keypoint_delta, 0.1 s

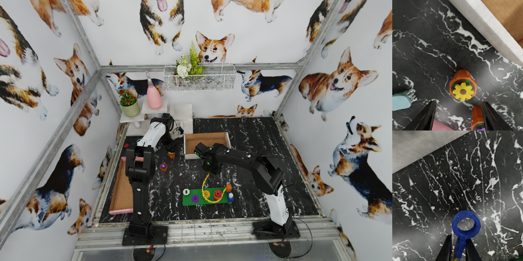R 93 862 431, 8 98 16, 93 -2 -37, 15. L -157 809 550, 7 99 9, 70 1 -71, 55. Camera 895, 0 76 65, 100 0 0

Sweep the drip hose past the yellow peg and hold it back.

R498499502503499502494500505 L500502499503499494497501500
